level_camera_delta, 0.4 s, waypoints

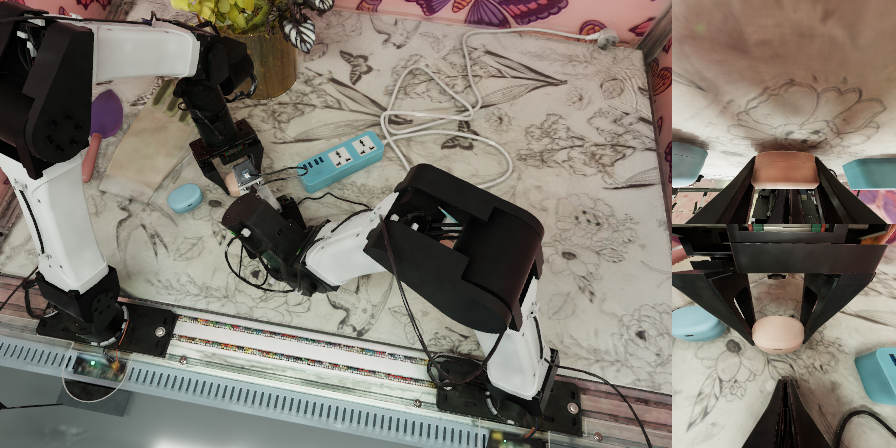R -129 687 359, -35 58 73, 89 -4 46, 7. L -165 680 411, 21 92 -34, 86 -1 50, 58. Camera 700, 0 90 43, 100 0 0

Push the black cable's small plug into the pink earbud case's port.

R489485506504500507493 L500500500500500500460
